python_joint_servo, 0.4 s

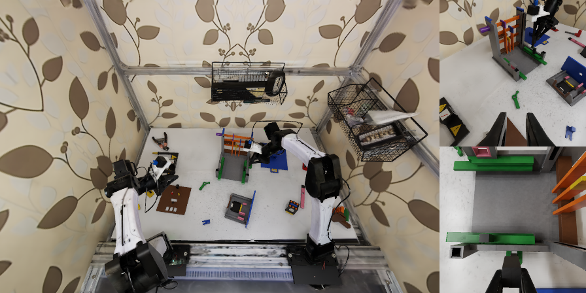R joints 17 122 101 -55 -29 -59, 419 -95 102, 6 53 -84, 98 -17 -4, 15. L joints 27 61 53 -60 62 65, 246 266 242, 57 -70 -44, -78 -63 0, 22. Camera -127 70 889, 63 1 -78, 1 -100 -1
right.servo_j([0.292, 2.129, 1.755, -0.961, -0.511, -1.034])
right.gripper.move(0.015)
left.servo_j([0.470, 1.058, 0.926, -1.050, 1.075, 1.137])
left.gripper.move(0.022)

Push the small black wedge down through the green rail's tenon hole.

right.servo_j([0.291, 2.131, 1.742, -0.932, -0.517, -1.033])
right.gripper.move(0.000)
left.gripper.move(0.023)
